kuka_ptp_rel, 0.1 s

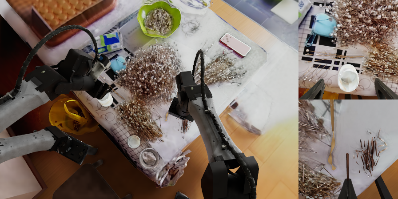R joints 34 117 93 -65 -3 32, 321 -85 73, -1 5 -100, 3 -100 -5, 1. L joints -12 67 53 -47 2 1, 281 246 156, 47 -14 -87, -23 -97 3, 80. Camera 95 -54 786, 31 15 -94, 43 -90 0

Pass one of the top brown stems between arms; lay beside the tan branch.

R: PTP_REL {A1 0.53, A2 0.07, A3 1.90, A4 -0.82, A5 -1.19, A6 0.98}
R: GRIP(0.0)
L: PTP_REL {A1 0.80, A2 1.99, A3 1.52, A4 -1.57, A5 2.06, A6 0.96}
L: GRIP(79.7)
